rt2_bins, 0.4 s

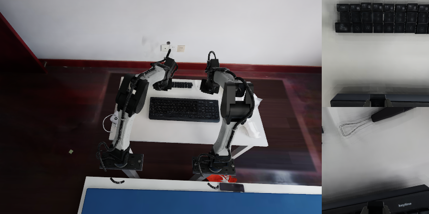R 421 -221 92, 26 -5 -96, -22 -98 -1, 13. L 431 45 88, 29 2 -96, 1 -100 -2, 13. Camera -198 30 952, 50 2 -87, 5 -100 1

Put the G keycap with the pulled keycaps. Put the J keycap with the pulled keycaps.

0 162 156 120 128 128 147 233 163 129 113 127 128 129 232
